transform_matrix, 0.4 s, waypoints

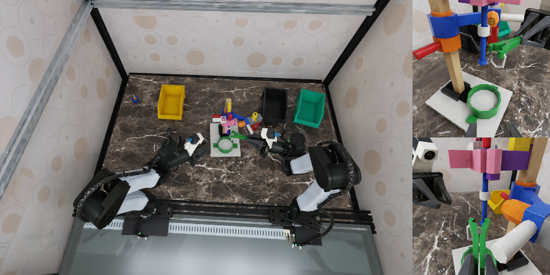R 279 -101 155, 29 96 -2, 96 -29 6, 10. L 243 75 142, 54 -80 -25, -83 -56 1, 26. Camera -156 48 978, 46 3 -89, 5 -100 0
right matrix: -0.053 0.956 0.287 0.279 0.033 -0.286 0.958 -0.101 0.998 0.060 -0.016 0.155; gripper: 0.010
left matrix: 0.147 -0.827 0.542 0.243 -0.197 -0.561 -0.804 0.075 0.969 0.011 -0.245 0.142; gripper: 0.026

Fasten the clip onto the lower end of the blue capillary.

right matrix: -0.012 0.956 0.294 0.286 0.035 -0.293 0.955 -0.098 0.999 0.022 -0.030 0.149; gripper: 0.000
left matrix: 0.142 -0.821 0.553 0.251 -0.198 -0.571 -0.797 0.069 0.970 0.003 -0.243 0.143; gripper: 0.027
